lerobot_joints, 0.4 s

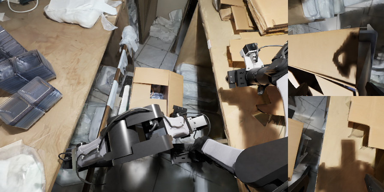R joints -38 76 62 -42 -6 -41, 287 -421 170, 51 -23 -83, 1 -96 27, 92. L joints -76 131 77 -20 -26 36, 183 -186 -61, 50 -14 -85, -80 29 -52, 91. Camera 22 6 602, 40 -4 -92, -4 -100 2
{"right_j1.pos": -37.7, "right_j2.pos": 76.4, "right_j3.pos": 62.1, "right_j4.pos": -41.9, "right_j5.pos": -6.4, "right_j6.pos": -40.8, "right_grip.pos": 100, "left_j1.pos": -76.5, "left_j2.pos": 130.7, "left_j3.pos": 77.3, "left_j4.pos": -19.8, "left_j5.pos": -26.5, "left_j6.pos": 36.3, "left_grip.pos": 99}

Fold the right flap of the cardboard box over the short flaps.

{"right_j1.pos": -37.7, "right_j2.pos": 76.4, "right_j3.pos": 62.1, "right_j4.pos": -41.9, "right_j5.pos": -6.4, "right_j6.pos": -40.8, "right_grip.pos": 100, "left_j1.pos": -77.2, "left_j2.pos": 141.4, "left_j3.pos": 79.4, "left_j4.pos": -12.2, "left_j5.pos": -35.5, "left_j6.pos": 36.0, "left_grip.pos": 100}
